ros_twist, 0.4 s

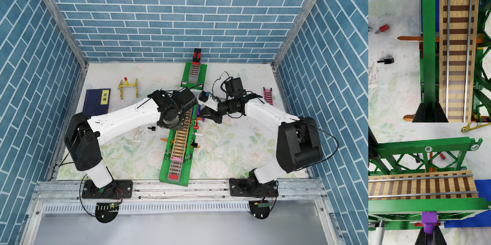R 292 -87 144, 13 77 -63, 98 -21 -6, 9. L 235 36 163, 32 -5 -95, -19 -98 -1, 12. Camera -171 13 890, 49 -3 -87, -1 -100 2

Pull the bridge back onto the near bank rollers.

right_twist: {linear: {x: -0.003, y: -0.003, z: -0.004}, angular: {x: 0.10, y: -0.06, z: 0.03}}
right_gripper: {position: 0.000}
left_twist: {linear: {x: 0.001, y: 0.000, z: 0.000}, angular: {x: 0.00, y: 0.00, z: 0.00}}
left_gripper: {position: 0.000}
